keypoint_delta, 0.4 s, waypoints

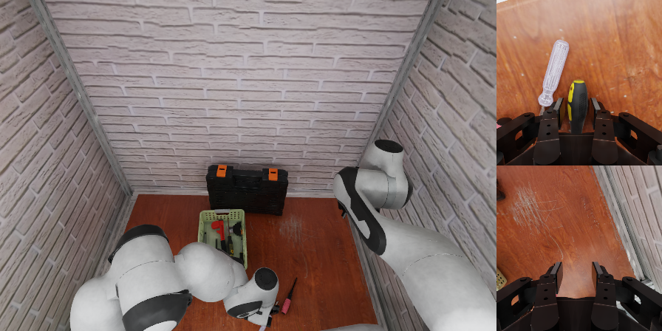R 370 782 505, 0 100 -1, 90 -1 -43, 36. L 64 1136 301, 0 100 0, -96 0 27, 31. Camera 1157, 1 73 69, 100 -1 0

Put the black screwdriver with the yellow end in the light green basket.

R500500499501500501501500501 L498499499530499492470499509
